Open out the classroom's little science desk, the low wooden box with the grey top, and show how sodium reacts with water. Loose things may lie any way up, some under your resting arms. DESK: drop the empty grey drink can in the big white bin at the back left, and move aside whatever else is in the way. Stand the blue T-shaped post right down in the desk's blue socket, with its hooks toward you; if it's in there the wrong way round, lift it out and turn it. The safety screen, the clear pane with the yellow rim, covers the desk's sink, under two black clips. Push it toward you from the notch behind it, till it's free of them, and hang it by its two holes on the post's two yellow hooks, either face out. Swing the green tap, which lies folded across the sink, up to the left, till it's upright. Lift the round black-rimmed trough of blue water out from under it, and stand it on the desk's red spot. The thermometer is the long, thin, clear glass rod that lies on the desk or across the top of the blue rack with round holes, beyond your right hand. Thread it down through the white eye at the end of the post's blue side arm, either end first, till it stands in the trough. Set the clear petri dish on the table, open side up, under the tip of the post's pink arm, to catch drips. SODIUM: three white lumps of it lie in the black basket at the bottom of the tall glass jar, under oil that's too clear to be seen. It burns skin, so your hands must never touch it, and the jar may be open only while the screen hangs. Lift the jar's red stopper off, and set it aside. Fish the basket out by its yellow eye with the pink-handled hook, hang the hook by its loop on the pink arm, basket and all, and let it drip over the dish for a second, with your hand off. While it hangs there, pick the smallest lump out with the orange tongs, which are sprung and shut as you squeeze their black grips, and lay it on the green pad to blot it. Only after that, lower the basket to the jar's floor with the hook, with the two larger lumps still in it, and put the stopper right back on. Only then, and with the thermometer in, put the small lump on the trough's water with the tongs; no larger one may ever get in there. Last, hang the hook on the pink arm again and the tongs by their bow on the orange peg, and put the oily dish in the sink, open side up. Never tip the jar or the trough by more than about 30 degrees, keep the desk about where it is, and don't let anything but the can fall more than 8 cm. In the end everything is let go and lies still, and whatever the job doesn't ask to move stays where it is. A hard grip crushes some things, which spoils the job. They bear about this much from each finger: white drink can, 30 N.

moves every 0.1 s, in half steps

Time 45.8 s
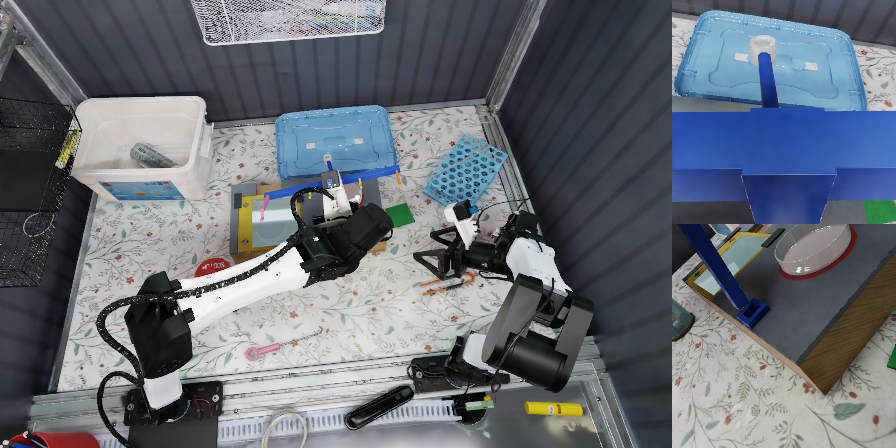C563 R540697338416538538553546571093 L495677355499549587598483511015

L502510498
L504516498
L506522498500500498490
L504530498
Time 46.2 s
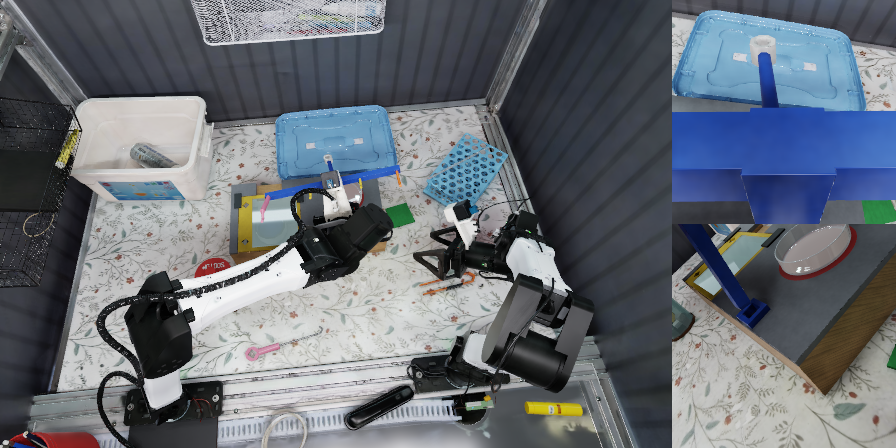C563 R540697338416538538553546571093 L495678355499549587598482511015

L502536498498500502490
L502526498
L504516498
L504516498
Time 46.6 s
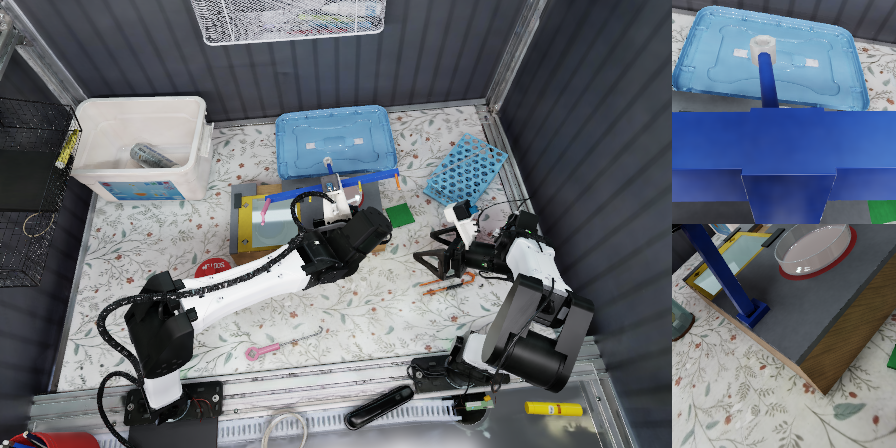C563 R540697338416538538553546571093 L495680355499549587598482511015

L502516498
L502516498
L502516498
L498514504500500504490
L493512507502500504490
L493510507505498508490
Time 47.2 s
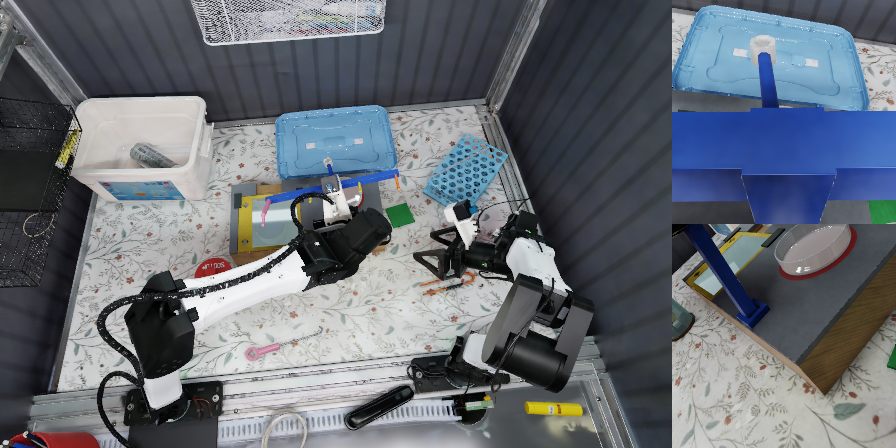C563 R540697338416538538553546571093 L495680355499548588598482511015

L496508506505498510490
L498510500505500514490
L500510498507500515490
L504512496507500517490
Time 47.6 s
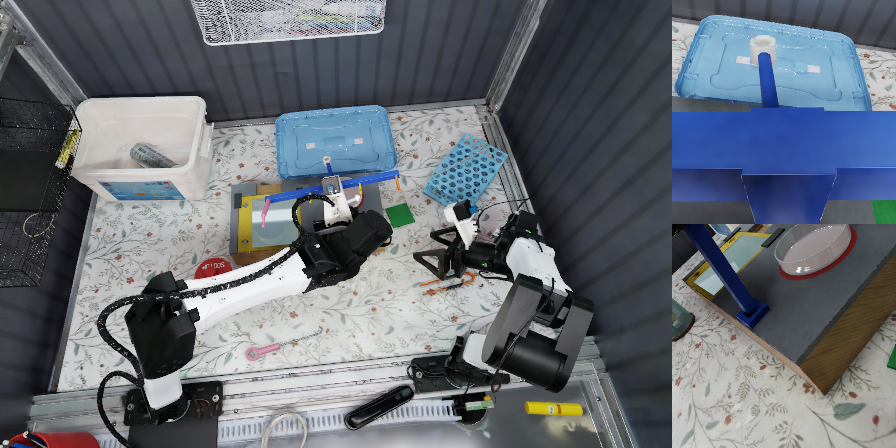C563 R540697338416538538553546571093 L495680355498546589598484511015

L506512496507498517490
L506510496507498517490
L508514499507498517490
L508514501509498517490
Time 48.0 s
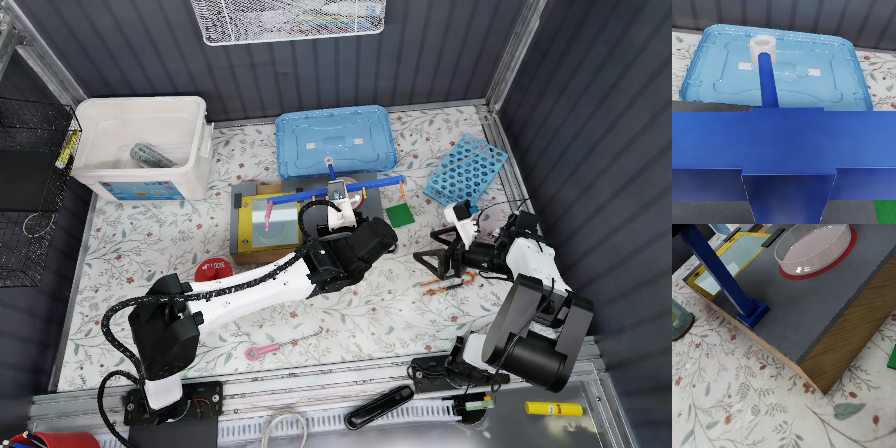C563 R540697338416538538553546571093 L496680354496543590599488510015

L510516501509498515490
L510518501509498515490
L508524499507498517490
L506528496505498516490
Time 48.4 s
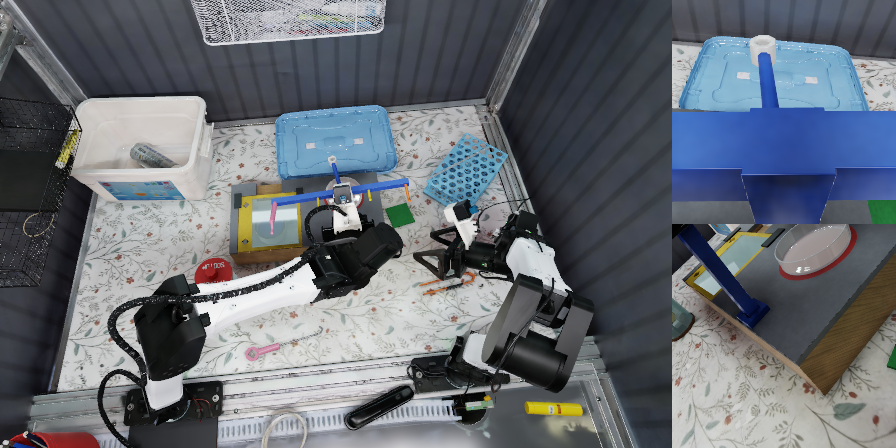C563 R540697338416538538553546571093 L498679353495538592599490510015

L506532496503500518490
L504534496501500516490
L504534498499500514490
L502534500497500514490
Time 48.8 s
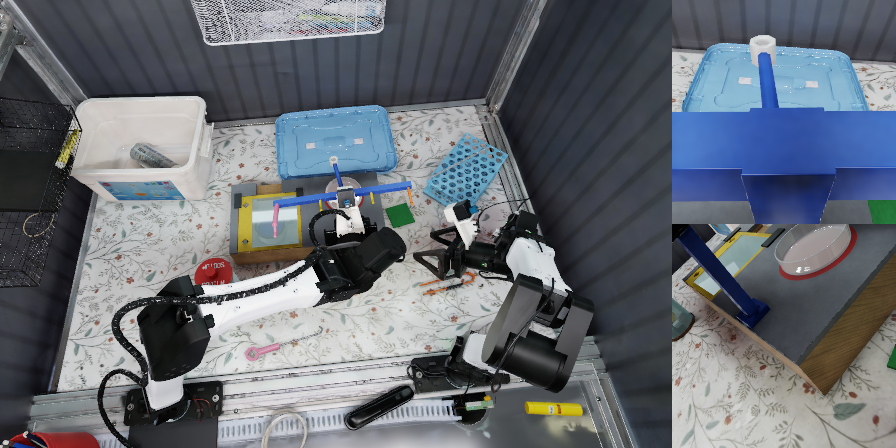C563 R540697338416538538553546571093 L498679352493536593599492510015

L500534502497500514490
L502534502497500512490
L502534502495500512490
L500534500495500512490
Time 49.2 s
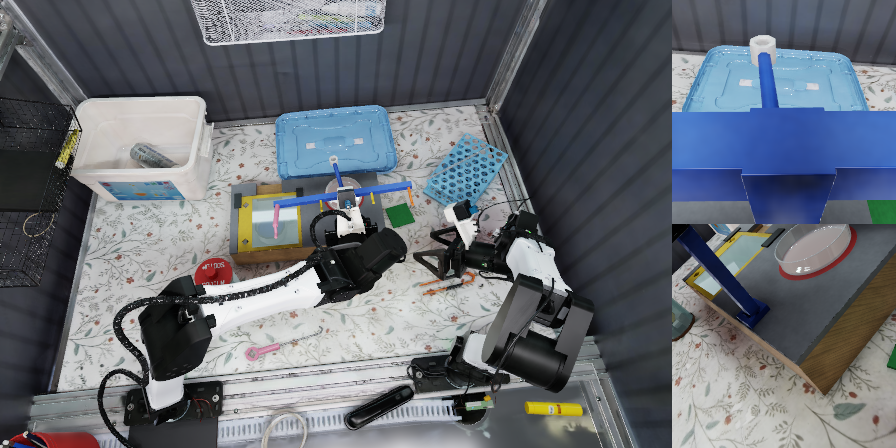C563 R540697338416538538553546571093 L499679352493534594599492511015

L500534500495502512490
L500534500493502511490
L502534500491504509490
L502532498491504509490
